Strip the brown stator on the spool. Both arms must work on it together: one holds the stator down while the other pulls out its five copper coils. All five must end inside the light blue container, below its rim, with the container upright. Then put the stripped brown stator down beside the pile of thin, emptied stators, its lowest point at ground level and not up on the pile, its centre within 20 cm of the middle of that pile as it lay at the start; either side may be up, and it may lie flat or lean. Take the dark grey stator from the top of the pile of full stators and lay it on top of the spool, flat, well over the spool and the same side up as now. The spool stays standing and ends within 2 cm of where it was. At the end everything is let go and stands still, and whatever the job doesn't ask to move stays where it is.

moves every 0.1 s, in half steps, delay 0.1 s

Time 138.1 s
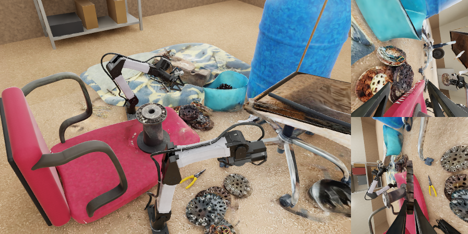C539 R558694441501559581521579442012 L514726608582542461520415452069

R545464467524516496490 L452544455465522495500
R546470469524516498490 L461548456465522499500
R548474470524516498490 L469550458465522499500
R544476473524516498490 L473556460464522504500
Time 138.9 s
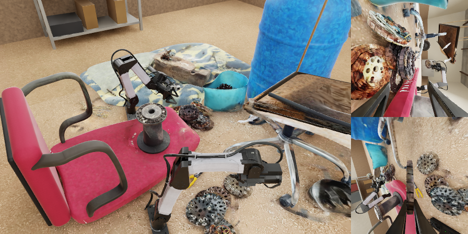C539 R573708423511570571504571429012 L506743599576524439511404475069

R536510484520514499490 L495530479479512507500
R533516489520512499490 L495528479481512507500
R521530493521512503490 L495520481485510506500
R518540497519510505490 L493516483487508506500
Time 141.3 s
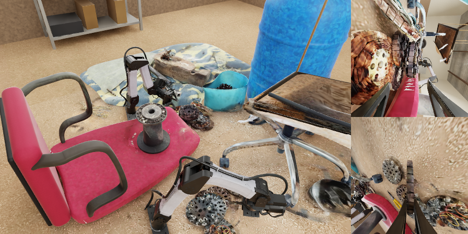C539 R580747409507585552491553415012 L505750597572518433514402489069

R501486518520506499490 L498498490500506498500
R501486518520506499490 L498498490500506498500
R500486516520506499490 L498498490500506498500
R500486516520506499490 L498498490500506498500
R501486518520506499490 L498498490500506498500
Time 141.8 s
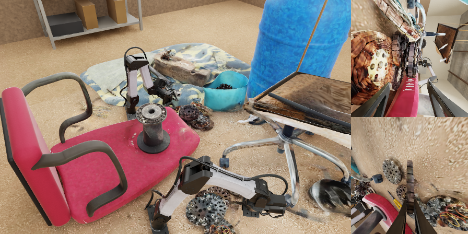C539 R580747409507585553490553416012 L505750596572518433514402488069

R501486518518504499490 L499498492
R501486518518504499490 L501498496
R501486518518504497490
R501486518518504497490
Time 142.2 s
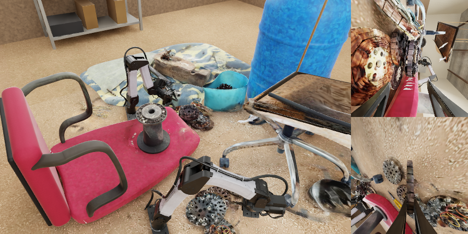C539 R580747409507585553489553416012 L505750596571517432513402489069

R501486518518504499490
R501484518516504498490
R501484518516504498490
R501484518516504498490
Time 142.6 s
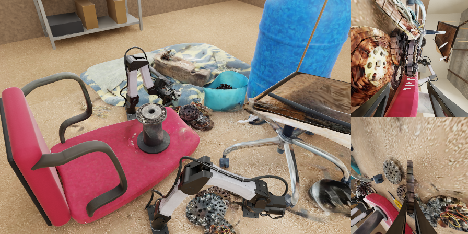C539 R580747409507584554489554417012 L505750595571517431513402489069

R501484518516504498490
R500488512516504498509 L506498499
R499492506514504500500 L510500496
R497498496514504500514 L515502494
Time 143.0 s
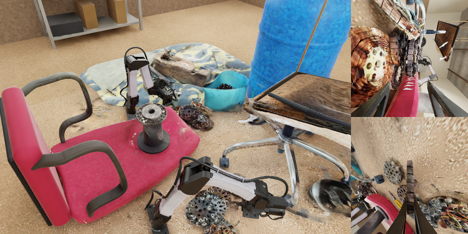C539 R580747409508584554488555417012 L505750595570517431513402488069

R494506489514502500514 L523502494
R491518479512504500517 L528502496
R488530478510502502510 L530504495499492504500
R485536480509502503513 L528504496499492504500
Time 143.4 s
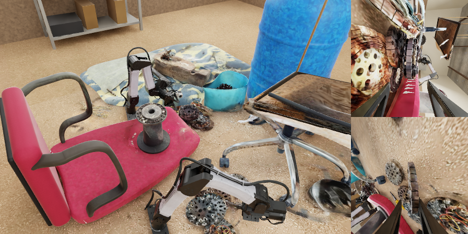C539 R581748406511581557487558420033 L507750592568516429510401487069

R483540484511500504509 L527504494499492506500
R482544489511500504512 L527502494499492506500
R485548492511500504509 L529500493499490504500
R485550494511500506509 L529500493498490502500
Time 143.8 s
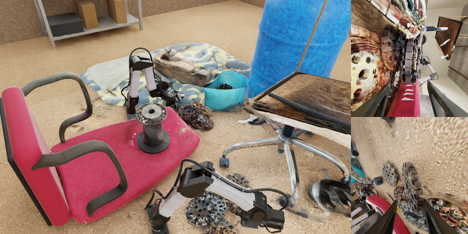C539 R580752402513580558486559421051 L510750589568517428511401487069

R484550499513500506505 L529504493499490504500
R484550500513500506500 L530504495499490506500
R482548503515500506500 L530500495499490504500
R484540500513500506500 L526500498500490502500
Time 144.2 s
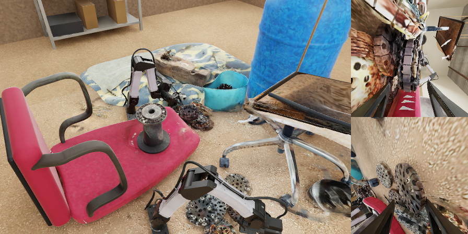C539 R579759399514580558485560421058 L513751586568517428511401487069

R484534499513500504500 L522500501498490502500
R485524494513500504500 L517500505498490502500
R484516488513500504500 L516500510498490502500
R481510479509498505500 L512500510500492502500
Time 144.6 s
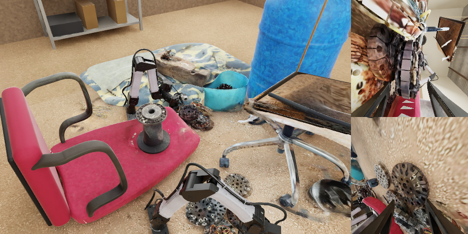C539 R579761398515578561486563424058 L515751585568517429512401488069

R479504467503498508500 L509498509500492502500
R482484464501498506500 L509498509500494502500
R490464461 L509498509500494500500
R495452466 L509496509500494500500
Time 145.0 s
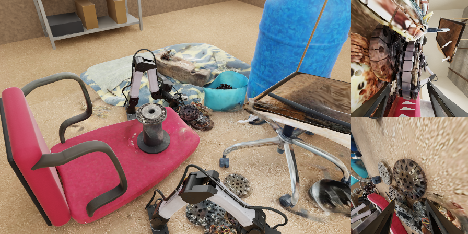C539 R577758395514576564484565426058 L516751585569518429513402488069

R498446472 L509496509500494500500
R501448478 L509496509502494500500
R499452480 L509496509502494500500
R499460480495498497500 L509494509502494498500
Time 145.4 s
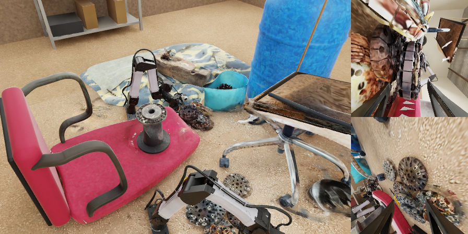C539 R576750392512575565483566427058 L516751585568518429513402488069

R497466482 L509494509502494498500
R498472484 L509494509502494498500
R496474484 L509494509502494498500
R496476484 L509494509502494498500
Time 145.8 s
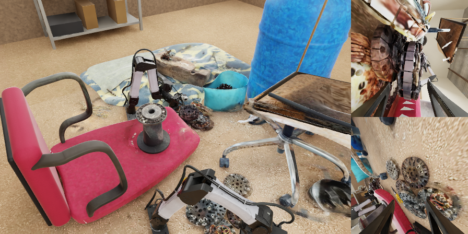C539 R576745391512575565484566427058 L516751585568518429514402488069

R496476484 L509494509502494498500
R496476484 L509494509502494498500
R496478484 L509494509502494498500
R496484484 L507494507502494498500
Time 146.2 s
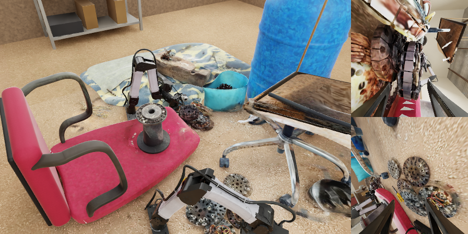C539 R576742391512575565484566427058 L516751585568518429514402488069

R496490486 L507494507502494498500
R496492488 L507494507502494498500
R494494489 L507494507501494496500
R494494489 L507494507503496495500
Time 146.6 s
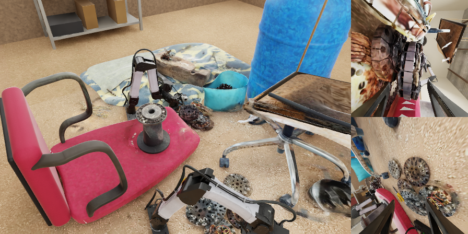C539 R577741391513575565485566427058 L516751585569518429514402489069

R494494489 L507496507504496497500
R494494489 L507500507504494499500
R494494489 L507500507504494497500
R494494489 L507500507504494497500
R494494489 L505500507504494499500
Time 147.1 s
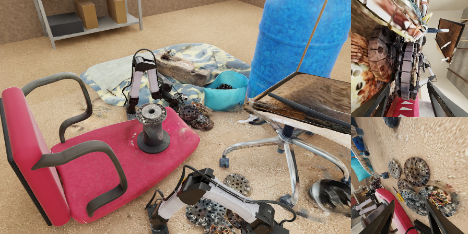C539 R577741390513575565485566427058 L516751585569517429513401489069

R496496488 L505500507504494499500
R496498490 L507500507504494497500
R497500494 L507500507504494497500
R497502496 L505500507504494499500
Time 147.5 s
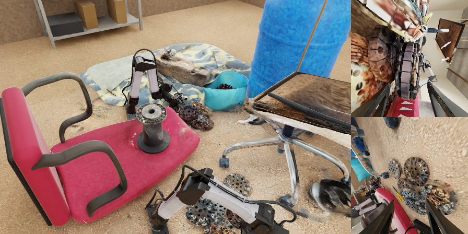C539 R576740389513575565485566426058 L516751585569517429513401489069

R498502498 L505500507504494499500
R498502498 L507500507504494497500
R498502498 L507500507504494497500
R498502498 L505500507504494499500
R498502498 L505500507504494499500
L507500507504494497500
L507500507504494497500
L505500507504494499500
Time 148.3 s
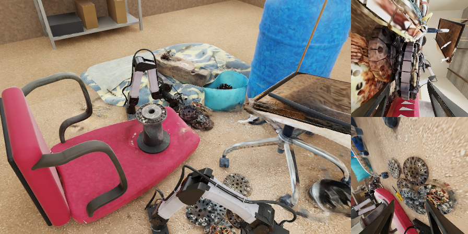C539 R576740389513576564485565426058 L516751585569517429513401489069

L505500507504494499500
L507500507504494497500
L507500507504494497460
L505500507504494497460
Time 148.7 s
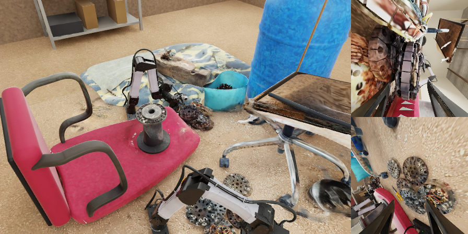C539 R576740389513576564485565425058 L516751585569517430513402489059

L503498504502498498460
L500496502502500498460
L502496502502500498460
L502496502502500498460
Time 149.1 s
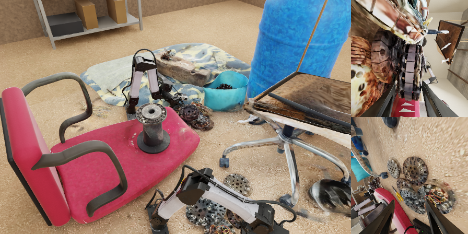C539 R576740389513576564485565425058 L516751585570518431514402489048

L502480498503504491490
L501466494503510483490
L501438492502514473490
L502410488502518463490
L500384488500518460490
L496366486498516460490
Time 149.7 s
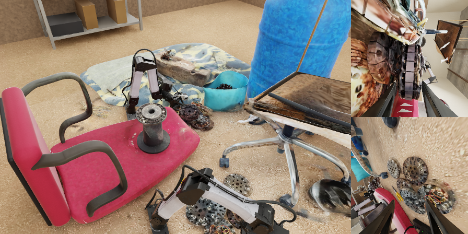C539 R576740389513576564485565425058 L517749586570516431511401489047

L489350479498518460490
L484338474502520459490
L477342469504522463490
L474348464507524467490
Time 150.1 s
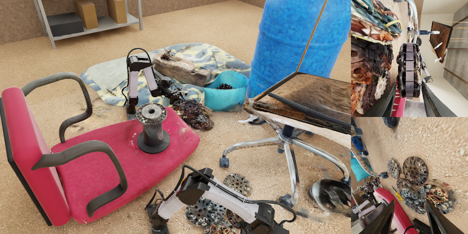C539 R576740389513576564485565425058 L517739585571511431508401493046

L476348463508526462490
L483360470510524458490
L486352472509524454490
L481350471509524456490
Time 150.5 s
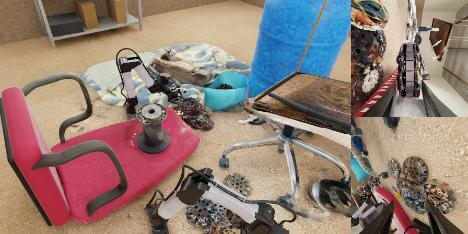C539 R576740389513576564485565425058 L514732582569512428511401494046

L476344465508524458490
L479354469509524456490
L477350469509524454490
L473348468509524456490
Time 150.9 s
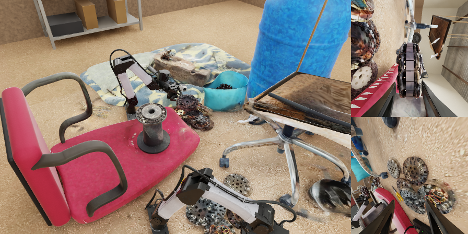C539 R576740389513576564485565425058 L512725580567512426511401494046

L475360471507522456490
L471352468509524452490
L468346466509526454490
L471356468507524456490
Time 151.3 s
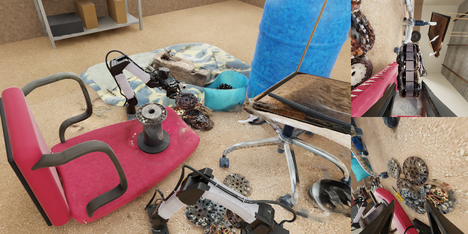C539 R576740389513576564485565425058 L511720578565512425512401494046

L466350465509526452490
L467362471507524454490
L463356467507524454490
L465364471507524454490
